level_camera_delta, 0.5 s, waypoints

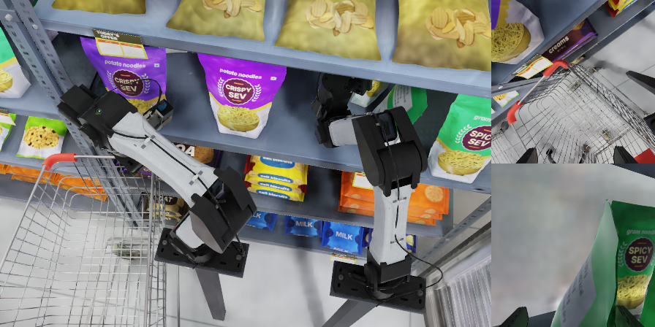R 283 896 753, 58 -6 81, 79 -16 -58, 67. L -231 879 483, 3 94 35, 70 23 -68, 60. Camera 1095, 0 89 45, 100 0 0

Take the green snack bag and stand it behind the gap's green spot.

R452494558503480515501 L500500500500500500501
